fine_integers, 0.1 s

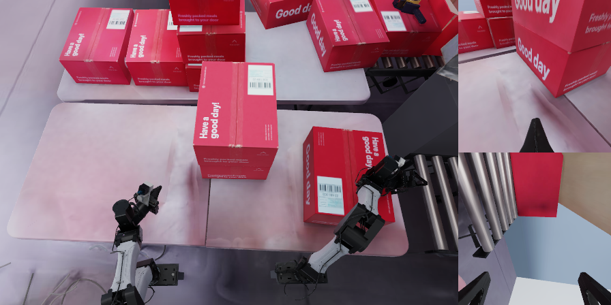R 306 -746 222, -18 -97 -15, -5 -14 99, 94. L 317 272 190, 83 -48 -28, -50 -87 1, 0. Camera -17 0 1248, 42 -1 -91, -1 -100 1
30554,-74584,22227,17153,-1810,-1218,9434,31742,27239,18973,22074,-5799,16566,0

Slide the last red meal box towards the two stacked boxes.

31805,-71386,21359,17617,-880,-1445,9438,31743,27241,18974,22086,-5787,16542,0
